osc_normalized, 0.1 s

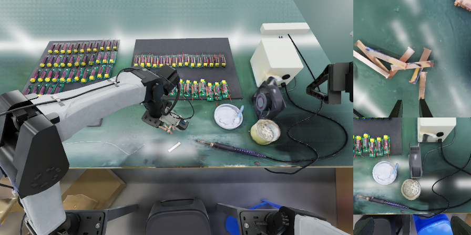R 279 -352 304, 47 0 -89, 0 -100 0, 92. L 340 45 34, 4 -4 -100, -88 47 -6, 22. Camera 85 -27 573, 44 2 -90, 0 -100 -2

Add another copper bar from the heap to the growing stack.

[0.000, 0.000, 0.000, 0.000, 0.000, 0.000, -1.00, 0.002, -0.003, 0.002, -0.003, -0.001, 0.004, 0.51]
